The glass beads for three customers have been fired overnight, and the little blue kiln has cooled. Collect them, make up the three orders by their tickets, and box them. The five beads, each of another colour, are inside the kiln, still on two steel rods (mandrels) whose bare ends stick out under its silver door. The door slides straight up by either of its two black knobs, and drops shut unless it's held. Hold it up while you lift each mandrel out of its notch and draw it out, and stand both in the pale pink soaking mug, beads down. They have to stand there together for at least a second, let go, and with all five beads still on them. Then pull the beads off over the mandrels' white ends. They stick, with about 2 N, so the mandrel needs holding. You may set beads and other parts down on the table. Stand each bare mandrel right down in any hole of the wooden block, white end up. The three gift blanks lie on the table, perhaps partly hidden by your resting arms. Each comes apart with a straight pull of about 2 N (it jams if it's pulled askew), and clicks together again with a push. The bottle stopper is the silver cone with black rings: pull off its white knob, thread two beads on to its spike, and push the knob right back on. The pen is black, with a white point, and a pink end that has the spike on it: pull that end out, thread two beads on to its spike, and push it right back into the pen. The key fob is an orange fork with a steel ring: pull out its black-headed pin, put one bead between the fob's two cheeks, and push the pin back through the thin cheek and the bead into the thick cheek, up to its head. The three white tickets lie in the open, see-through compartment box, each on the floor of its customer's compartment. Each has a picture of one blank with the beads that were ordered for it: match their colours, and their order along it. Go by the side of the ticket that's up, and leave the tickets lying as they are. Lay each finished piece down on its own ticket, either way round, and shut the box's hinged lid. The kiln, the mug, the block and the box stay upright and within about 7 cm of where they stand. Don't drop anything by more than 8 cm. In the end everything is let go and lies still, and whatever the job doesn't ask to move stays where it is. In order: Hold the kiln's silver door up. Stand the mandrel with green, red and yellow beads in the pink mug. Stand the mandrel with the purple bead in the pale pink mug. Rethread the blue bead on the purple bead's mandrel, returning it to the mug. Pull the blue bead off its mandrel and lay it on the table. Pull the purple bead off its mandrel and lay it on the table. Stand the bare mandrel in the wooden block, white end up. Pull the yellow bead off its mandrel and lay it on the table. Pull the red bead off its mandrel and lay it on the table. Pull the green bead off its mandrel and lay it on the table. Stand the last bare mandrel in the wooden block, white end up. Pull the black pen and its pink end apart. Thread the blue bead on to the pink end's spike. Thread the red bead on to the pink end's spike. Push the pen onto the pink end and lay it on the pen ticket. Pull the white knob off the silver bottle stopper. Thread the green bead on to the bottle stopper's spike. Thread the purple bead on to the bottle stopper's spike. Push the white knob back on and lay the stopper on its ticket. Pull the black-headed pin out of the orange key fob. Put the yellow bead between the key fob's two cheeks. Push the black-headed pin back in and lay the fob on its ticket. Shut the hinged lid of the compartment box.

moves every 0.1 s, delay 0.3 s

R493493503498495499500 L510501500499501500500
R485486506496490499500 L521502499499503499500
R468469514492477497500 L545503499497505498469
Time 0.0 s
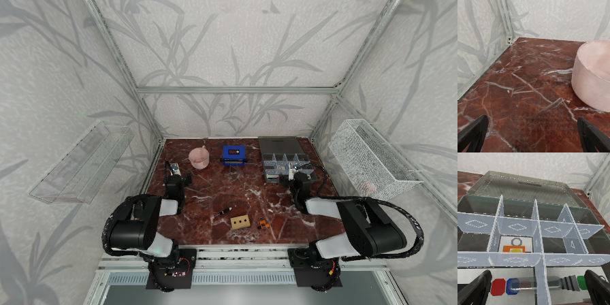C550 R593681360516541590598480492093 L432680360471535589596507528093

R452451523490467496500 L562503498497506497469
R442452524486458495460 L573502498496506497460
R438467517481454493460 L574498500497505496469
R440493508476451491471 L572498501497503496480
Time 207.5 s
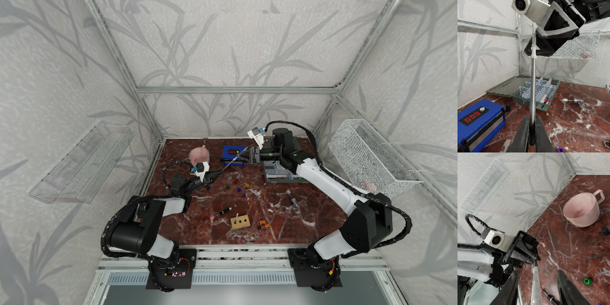C550 R516627350406529520535567566034 L499645341591489539539500408006

hold
R500500500500500500494
R500500500500500500494
hold
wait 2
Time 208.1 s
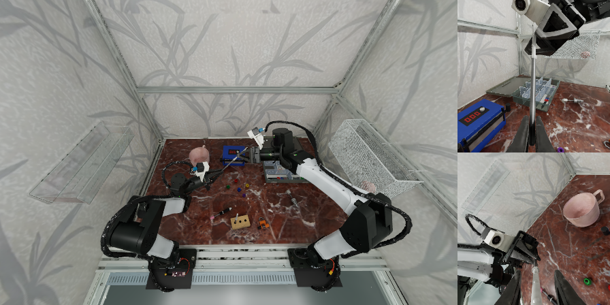C550 R516627350406529520535567566029 L499645341591489539539500408006

hold
R500500500500500500471
R500500500500500500471
R500500500500500500489
R501500501500500500495
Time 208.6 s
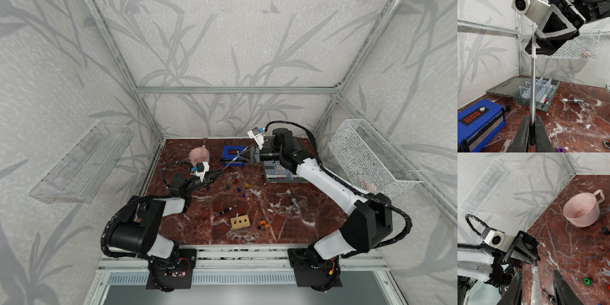C550 R516627349406529520535567566008 L499645341591489539539500408006

R501500501500500500495
R501500501500500500495
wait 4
L500499500501500500514
L500500500501500500512
L500500500501500500527
L500500500500500500518
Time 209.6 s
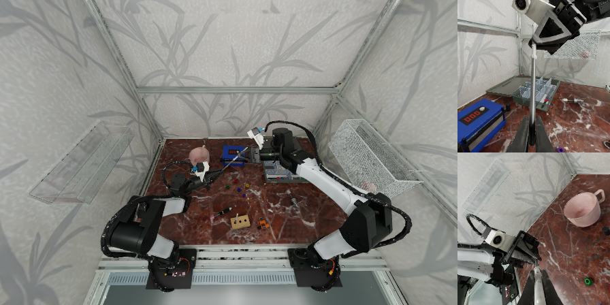C550 R516627349406529519534567566005 L498646341591489539539500408007

L488501495497500506510
L475502490495500511500
R502502491503498497495 L471514479491500518500
R504505484505497494495 L475535470486500523500
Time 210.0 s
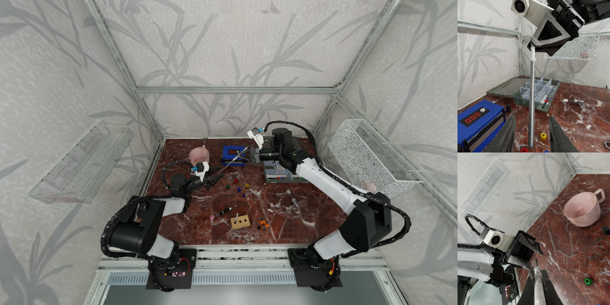C550 R516628350406529519534567565005 L498645341592489539539501408034

R510513465510492485495 L487566459477501529500
R515518447515488478495 L492587451472500532500
R518523429520484472495 L493599444469499536500
R521530421522482469495 L492603437469498538500
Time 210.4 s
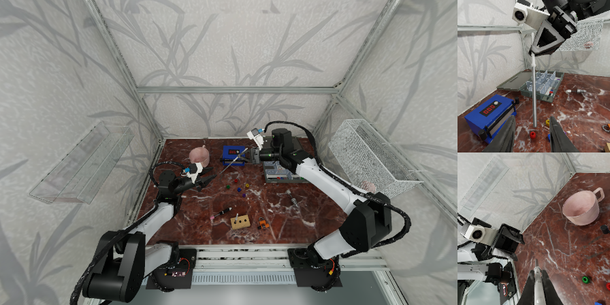C550 R517630346408535518537561570005 L489644333590507542542509410034

R522541420521482466495 L491604432470498540500
R524548423521484464495 L487606432470496540500
R522550426520486464495 L484597441473496536500
R521548428519488465495 L481585451477495532500
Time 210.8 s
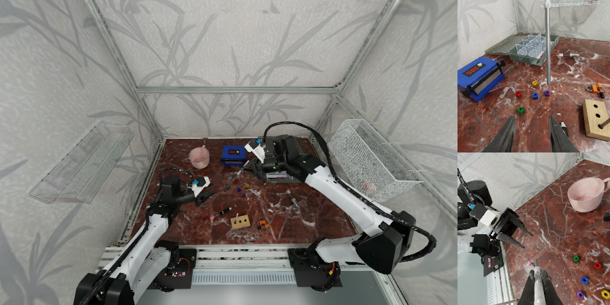C550 R519631326415551513535536586005 L490662320583539540541506409034

R519544449515493472495 L481567470483494523500
R518542470511498479495 L483553482488494515500
R517541492506503485495 L487537490492495508500
R513538500503504490495 L491524493494496505500
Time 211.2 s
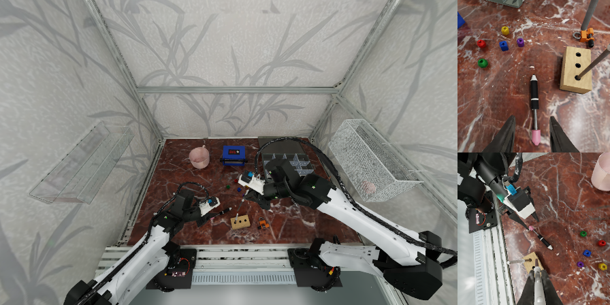C550 R520642299432572511523507597005 L488686304566569530540502408034

R508525501502502495495 L495514495496498503500
R505514501502501498495 L496511495496499502500
R503506500 L496512493496499502500
R503505499 L496512492495499502500
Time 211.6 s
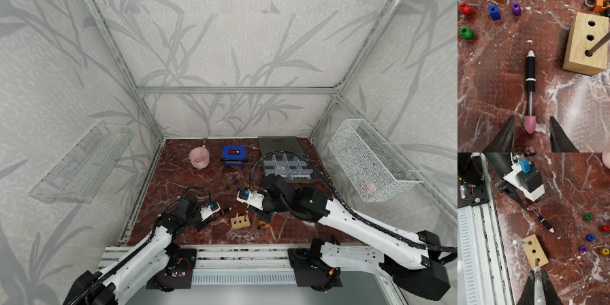C550 R524652298440579514526502597005 L486690304562573530543501410034

R504506498 L496512492495500502500
R504506498 L497509494496500501500
R504505498 L498506496
R502503499 L499502496
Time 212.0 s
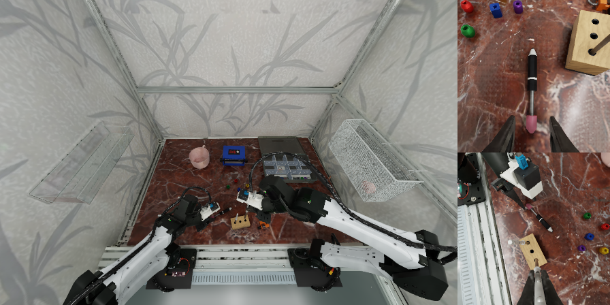C550 R524652298440578516526501596005 L486692303561574529543500410034

R501502499 L500500498
hold
hold
hold
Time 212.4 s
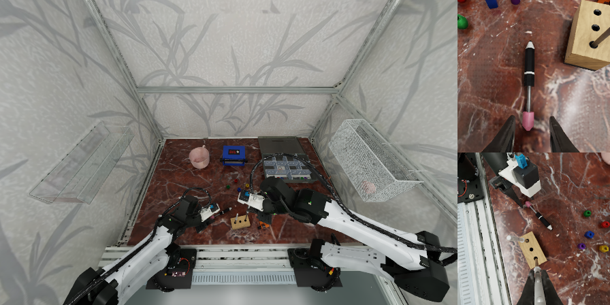C550 R524653298440579516526500597005 L485693303560575528543499410034

hold
hold
hold
hold
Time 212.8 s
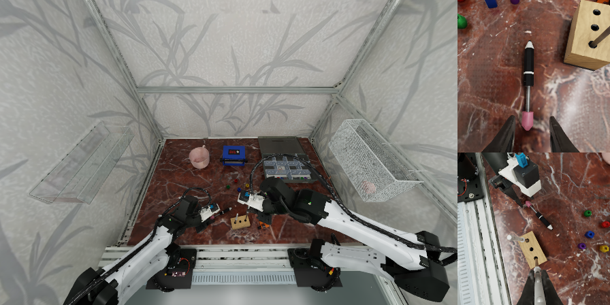C550 R524653298440579516526500597005 L485693302561575528543498410034

hold
R500503499
R500506499
R500506499
R499506500
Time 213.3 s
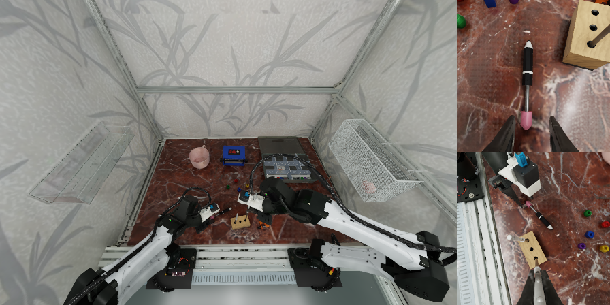C550 R524653298440579516526500597005 L485693302561575527543498410034

R499505500
R499505500
R499505500
R498506501
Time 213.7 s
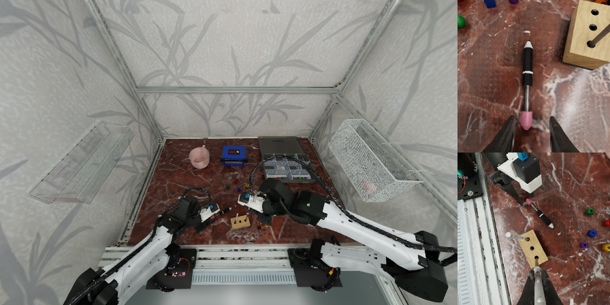C550 R525656298441579516526500597005 L485693302561575527543498410034

R499506501
R499507501
R499507501
R498506501
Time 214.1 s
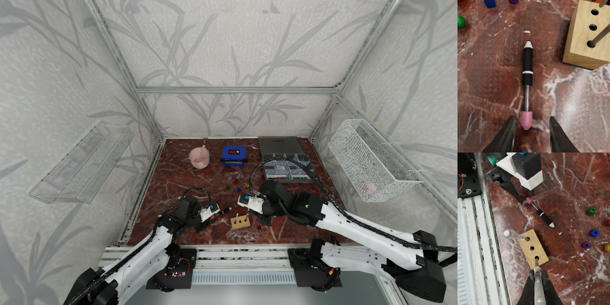C550 R525659297441579516526500597005 L485693302561575527543498410034

R499508501
R499509500
R500509500
R500509500
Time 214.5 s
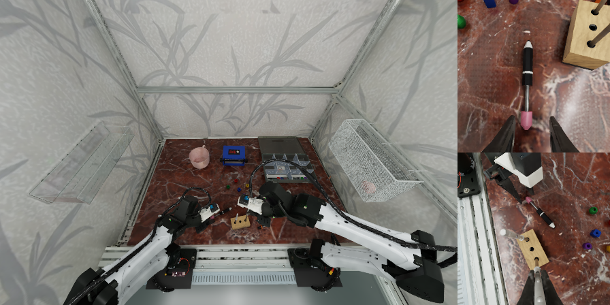C550 R524660298440578516526500597005 L485693302561575527543498410034

R500509500
R500509500
R500509500
R499510500
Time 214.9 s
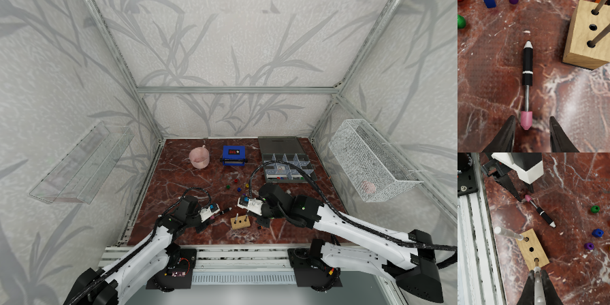C550 R524663298440578516526500597005 L485693302561575527543498410034

R499509500
R499507500
R499504500
R500504500
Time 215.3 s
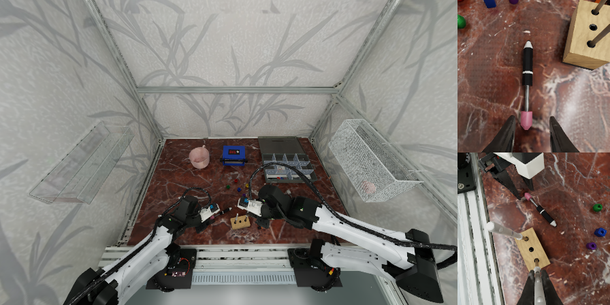C550 R524665298440578516526499597005 L485693302561575527543498410034

R500504500
R500504500
R500503500
R500503500
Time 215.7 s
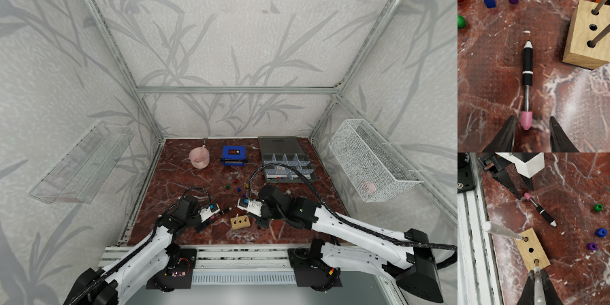C550 R524665298440578517526499597005 L485693302561575527543498410034

R500503500
R500503500
R500503500
R500500500500500500495
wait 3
R500500500500500500514 L499502502
R500500500500500500512 L497504503
R500500500500500500526 L497506504
R500498500500500500517 L498507503
R500497500500500500526 L500509501
R500498500500500500517 L501511500
R510488497500500500509 L501514498
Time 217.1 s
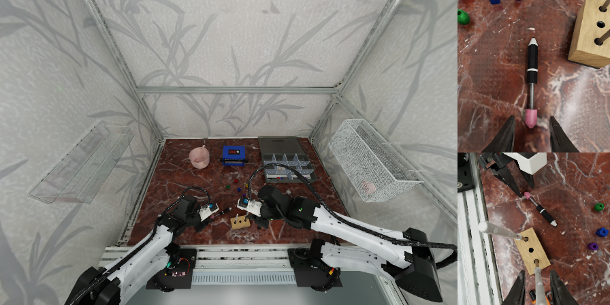C550 R524666298440578516526499597032 L484694303560575528544498410034

R520478495 L501514498
R528465492 L502510499
R531454492 L502506500
R521452501495502503500 L502504500501501499496
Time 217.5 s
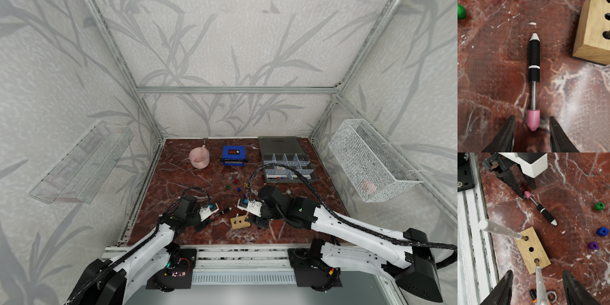C550 R527664297441579516526500597049 L484698303560575527544498410034

R513456509488505504500 L501504498
R495464527477511508485 L501506497500501500494
R481469539469515512485 L500506496
R470470547463518517491 L500507496499501500495
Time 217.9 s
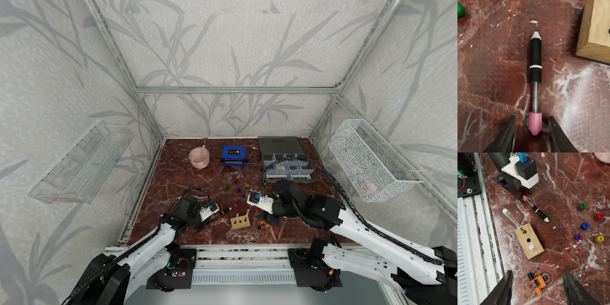C550 R533650299438576519531501595049 L484698304560575528544499410031

R465467548461520520500 L500507496
R464461546462521522500 L500506496499501500473
R464458546462521523500 L500505496499501500475
R471465534468517519500 L500506495499500500487
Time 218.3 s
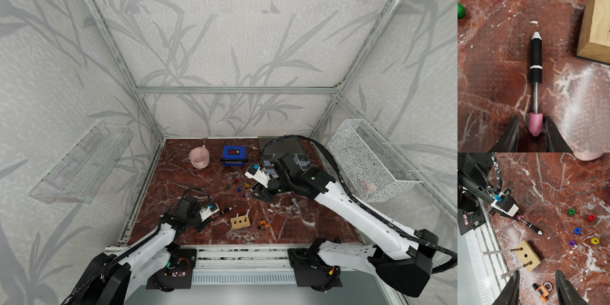C550 R526643318432573511548532582034 L484699304560574529544499410025

R478472524473513515500 L500506495499500500488
R487481509482507510500 L500505495498500500488
R493484502489503507500 L499505495
R498488498494501505500 L498491495
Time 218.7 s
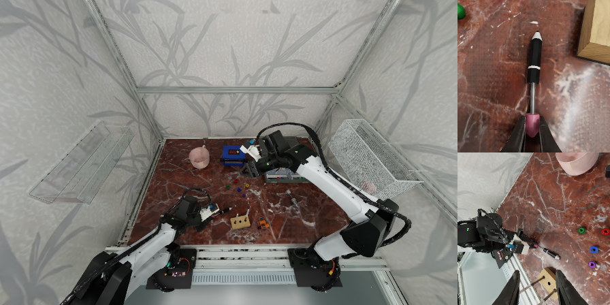C550 R516635333422563505554562557034 L485699305561573529543500410013

R499490499497500504500 L498477495
R500491499498500503500 L498470496
R500492500499500503500 L501464501
R500492500 L503463509505504499490
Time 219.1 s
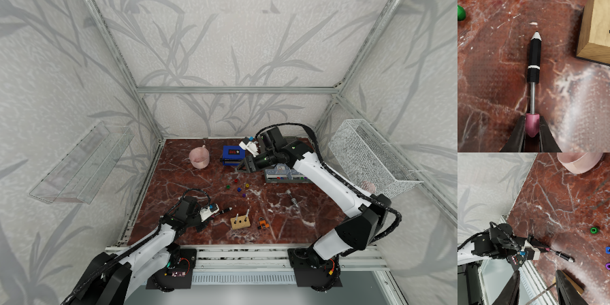C550 R514633333420560503553569549034 L484697303561574528543499410013

R500494500 L505461515511509498490
R500496500 L510450528522517495490
L515439539531523492490
L519433545538528491490
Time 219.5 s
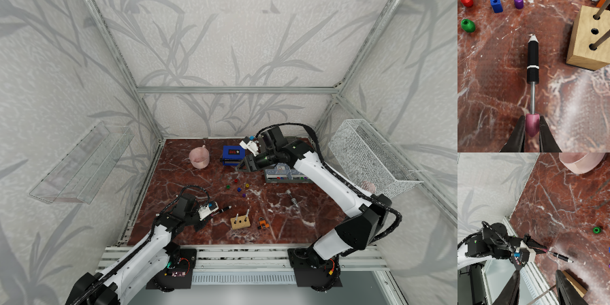C550 R514631334419558503552570549034 L484689304561574529541501409013

L521428547542531489490
L523424548546533488490
L523422548547533488490
L523421546548534488490
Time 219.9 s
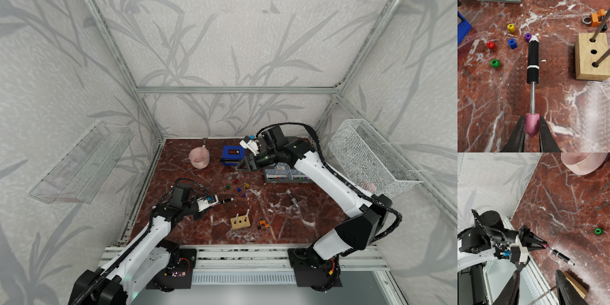C550 R514631334418558502551571549034 L487676316571563532524521405013

L522420544549534488490
L521422541548533488490
L519424538546532488490
L515437527538527490490
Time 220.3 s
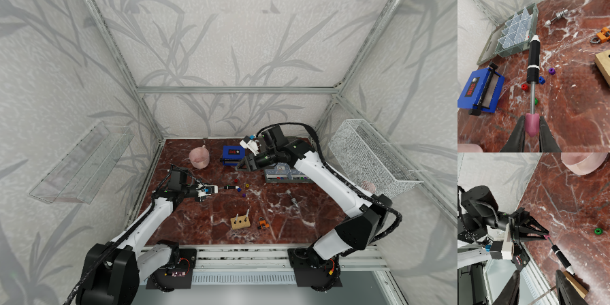C550 R514631334418558502551571549034 L492659331586543529502554416013

L511449517530521491490
L506466504520514493490
L503477498512509495490
L501482498507506496490
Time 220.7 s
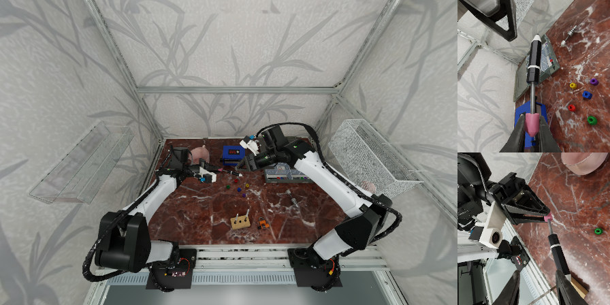C550 R514631334418558502551571549034 L497643344595526519489581442013

L500484500505504497490
L500485501504503498490
L499485502504502498490
L499488501502502498490
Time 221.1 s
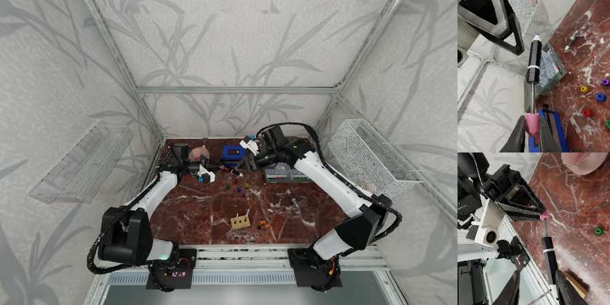C550 R514631334418558502551571549034 L498641343596522514488585449013

L500494499
L500498499
hold
hold
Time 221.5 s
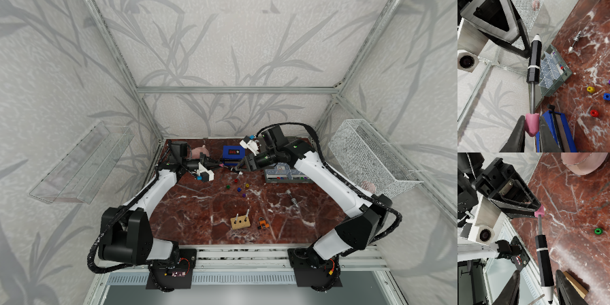C550 R514631334418558502551571549034 L498637344597520513489587452013

hold
hold
R495504500
R491508501
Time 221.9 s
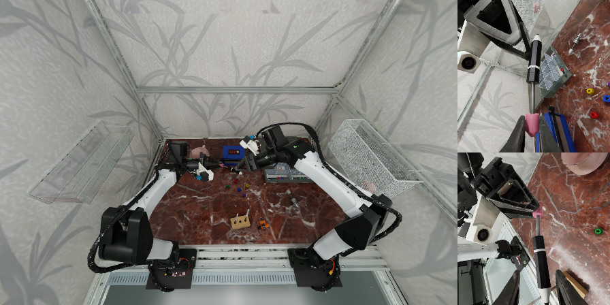C550 R514631334418558502551571549034 L498637343597520513488587451013

R488510502
R489510503
R489513503
R489515504498502499500
R488517504497502498500
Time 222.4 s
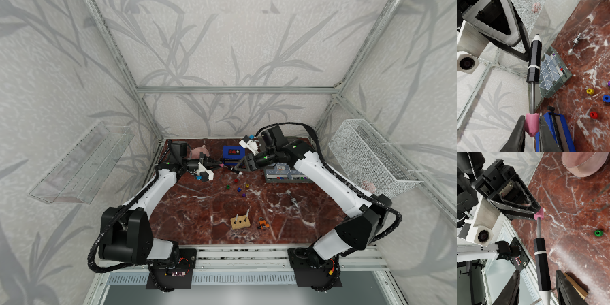C550 R513631334418557503551570550034 L498637343597520513488587451013

R487518504497502498500
R487517504497501498500
R489515504
R492513504
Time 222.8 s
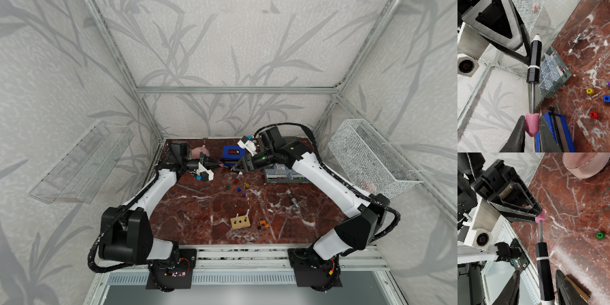C550 R511632334418557503551570549034 L498637343597520513488587451013

R494511503
R494509502
R494509502
R495509502
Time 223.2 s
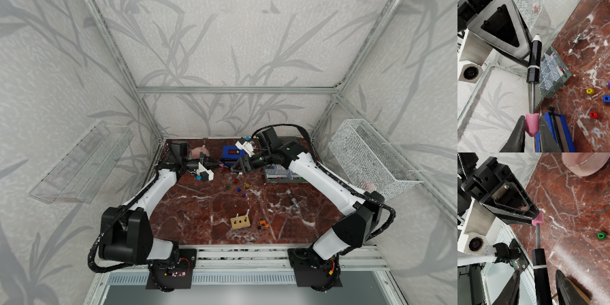C550 R510634335419558503552570549034 L498637343597520513488587451013

R496509502
R497508501
R499504500
hold
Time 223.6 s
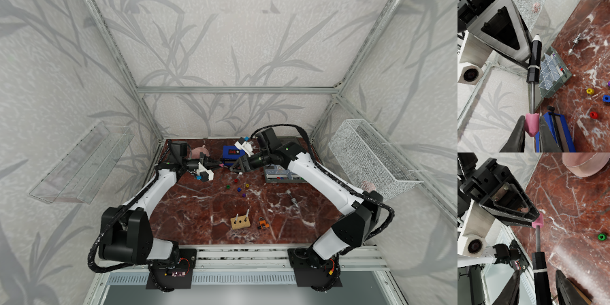C550 R509635335419558503552570548034 L498637343597520513488587451013

hold
hold
R500499500501500501465
R500499500501500501465
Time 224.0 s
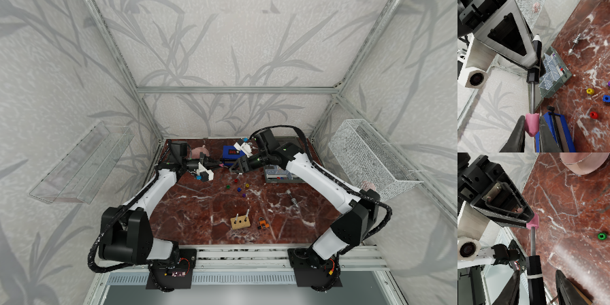C550 R508636335419559503553570547034 L498637343597520513488587451013

R501500500500501500486
R503500500500501499487
R503500500500501499487 L501499499
R503500499500501499487 L501499499
